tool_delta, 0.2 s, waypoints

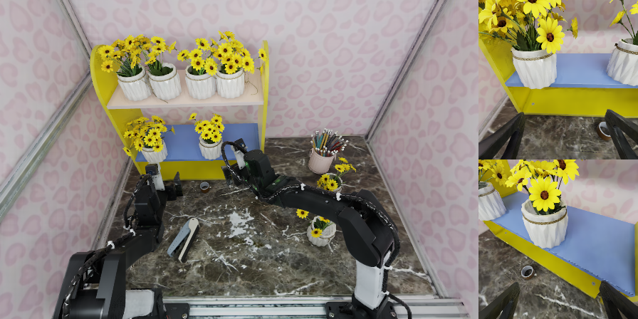R -23 684 555, -48 41 77, 85 0 53, 94. L -274 700 509, -6 20 98, 100 -2 6, 94. Camera 881, -1 77 64, 100 1 0

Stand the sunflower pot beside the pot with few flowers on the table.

R509483524495500502501 L504473509504498501501
